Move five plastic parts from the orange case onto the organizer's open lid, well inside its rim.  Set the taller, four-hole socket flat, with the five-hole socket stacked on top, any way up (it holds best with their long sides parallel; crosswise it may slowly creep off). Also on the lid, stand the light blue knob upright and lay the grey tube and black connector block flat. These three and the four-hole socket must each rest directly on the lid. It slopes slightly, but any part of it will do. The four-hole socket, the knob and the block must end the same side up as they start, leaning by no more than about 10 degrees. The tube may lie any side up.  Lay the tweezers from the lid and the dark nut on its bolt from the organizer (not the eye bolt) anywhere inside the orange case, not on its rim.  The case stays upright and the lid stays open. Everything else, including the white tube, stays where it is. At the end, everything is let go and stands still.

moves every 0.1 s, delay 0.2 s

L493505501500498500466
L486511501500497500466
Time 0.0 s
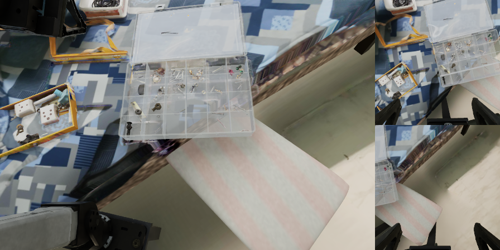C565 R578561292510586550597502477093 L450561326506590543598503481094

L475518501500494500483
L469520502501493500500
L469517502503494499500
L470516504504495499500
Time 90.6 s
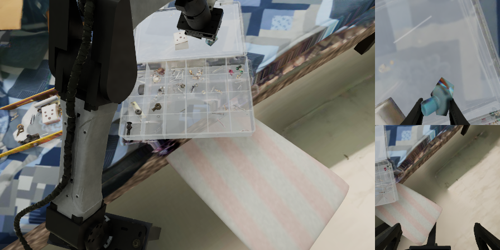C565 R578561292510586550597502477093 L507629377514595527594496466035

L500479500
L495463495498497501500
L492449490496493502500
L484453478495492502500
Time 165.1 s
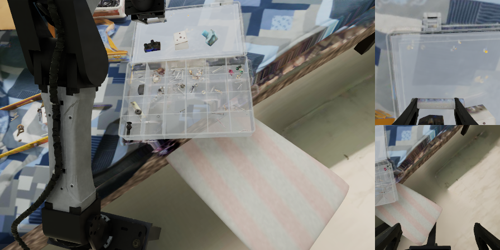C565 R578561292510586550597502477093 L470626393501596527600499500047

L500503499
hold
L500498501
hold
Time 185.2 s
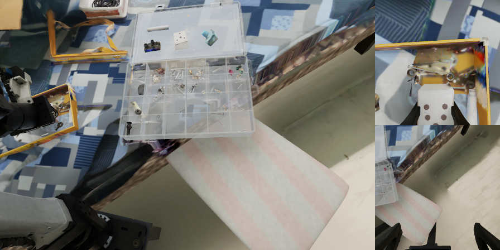C565 R578561292510586550597502477093 L399630328484588544594500534034

L537445520499503500500
L544462520498502500500
L539473517
L532479516500497501500
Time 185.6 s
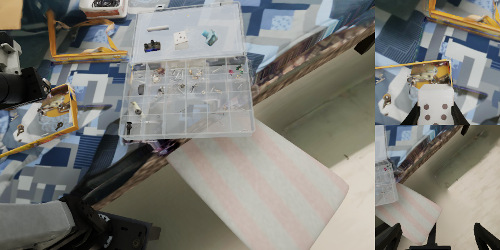C565 R578561292510586550597502477093 L407613335486588546596500528034

L518481513502496502500
L518481518504496503500
L522484522504497503500
L529485527504498503500
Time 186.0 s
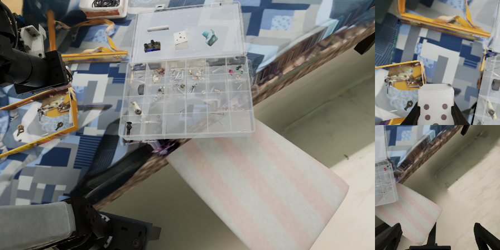C565 R578561292510586550597502477093 L421610339489590543597500525034

L520487523504498502500
L518489522504496502500
L521489523504496502500
L529489529504497502500
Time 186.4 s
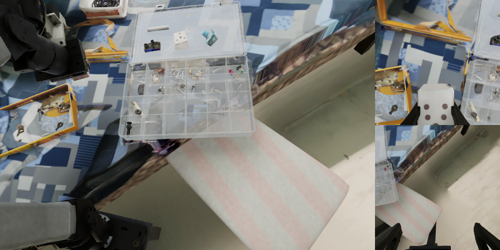C565 R578561292510586550597502477093 L431609344490590542597500523034

L523489525504498502500
L520489524504497502500
L522489524504497502500
L529489528504497502500
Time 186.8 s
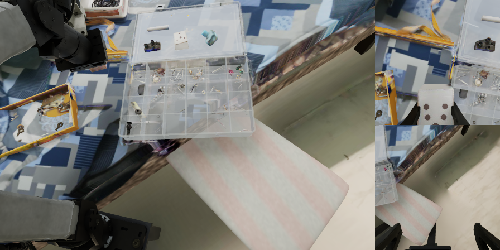C565 R578561292510586550597502477093 L440609349490590542598500522034

L524490523504498501500
L522490523504497501500
L523490524504497502500
L530490529504498502500
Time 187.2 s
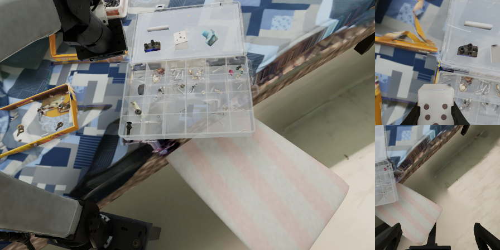C565 R578561292510586550597502477093 L451609355490591541598501521034

L536491529504499502500
L535492528504498501500
L527493525504497501500
L527495524503497501500
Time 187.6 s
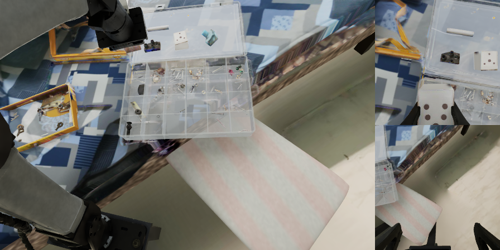C565 R578561292510586550597502477093 L462609362491591541598501520034

L529496525503498502500
L523496521503498502500
L523499520503499502500
L522501520503498501500
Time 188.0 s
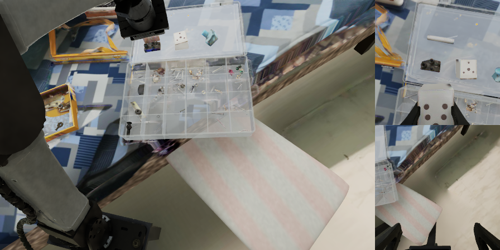C565 R578561292510586550597502477093 L473609368491591541598501520034

L516499519504498501500
L516502517504499501500
L514503515503499502500
L513501517504499501500
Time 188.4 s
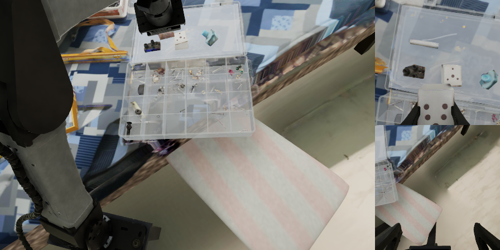C565 R578561292510586550597502477093 L480612372491591540598501519034

L511503515504499501500
L507504512504499501500
L506502514505499501500
L506499515505500501500
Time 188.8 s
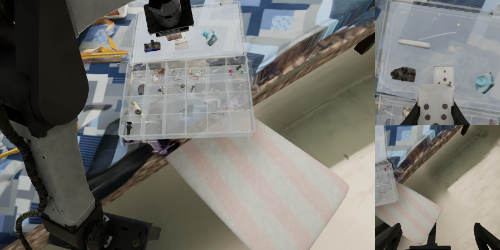C565 R578561292510586550597502477093 L484616373491592539598501519034

L506498515506500501500
L505498515506500500500
L504499514506500500500
L503499513506500500500
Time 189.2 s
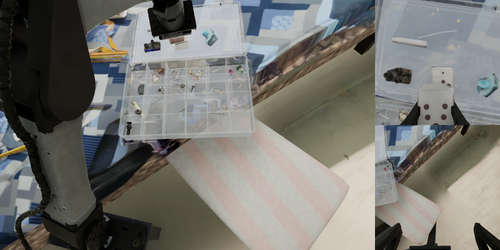C565 R578561292510586550597502477093 L485619374491592538598502518034

L503500511506500501500
L502501510505500501500
L502502508504500501500
L501502507504500501500
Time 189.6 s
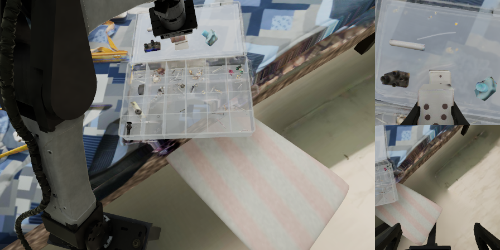C565 R578561292510586550597502477093 L486619375492591540598501518034

L500502507503500502500
L500502506503500502500
L500501506503500502500
L500500506503500502500
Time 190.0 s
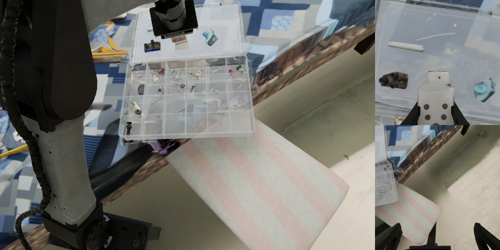C565 R578561292510586550597502477093 L486619376492591540598500518034

L500500507503500501500
L500500506503500501500
L500500506503500502500
L500500506503500502500
L500500507503500501500
L500500506503500501500
L500500506503500501500
L500500506503500502500
L500500506503500502500
L500500507504500501500
L500500506503500501500
L500500506503500502500
L500499506503500502500
L500499506503500502500
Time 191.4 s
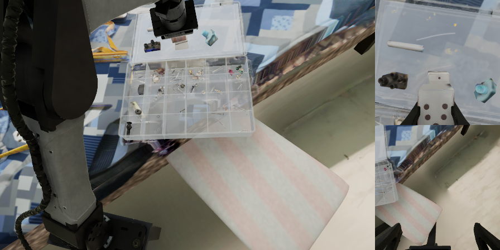C565 R578561292510586550597502477093 L486620376492591540598500518034

L500499506503500502500
L500499506503500502500
L500499506503500502500
L500499506503500501500
L500498506503500501500
L500498505
L500498504
L501499503
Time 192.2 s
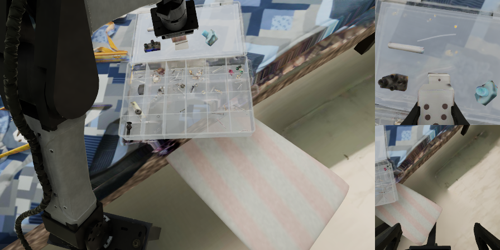C565 R578561292510586550597502477093 L486620376491591541598501519034

L501499502
L501501504
L502503506
L502505508
L502503507
L502500507
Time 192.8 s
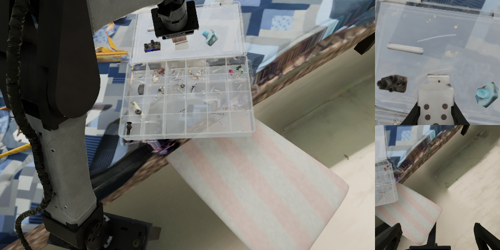C565 R578561292510586550597502477093 L487621377490591541598502519034

L502498507503500499500
L502499507503500499500
L501502506
L501505504
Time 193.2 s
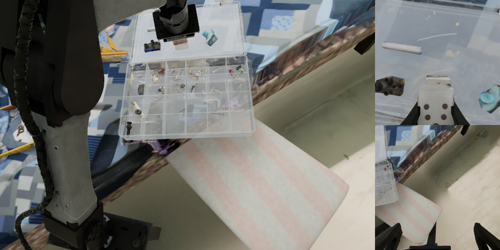C565 R578561292510586550597502477093 L487623377490591541598502519034

L500506503
L500508502
L499510501
L499511500
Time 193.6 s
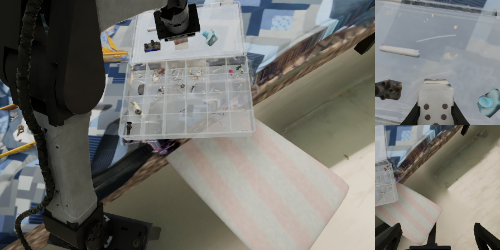C565 R578561292510586550597502477093 L487624378491590542598501519034

L498513499
L498516497
L498517496
L500500500500500500500
